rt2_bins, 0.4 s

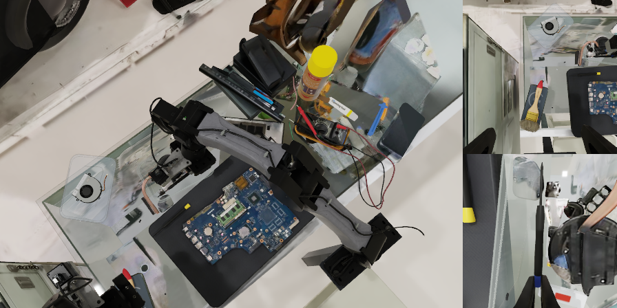R 424 -19 40, -13 27 -96, 99 5 -12, 8. L 274 273 298, 46 0 -89, -1 -100 0, 91. Camera 161 59 1133, 20 -16 -97, -62 -78 0

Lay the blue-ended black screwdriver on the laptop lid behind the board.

0 116 112 159 130 116 135 251 128 128 128 128 128 128 0
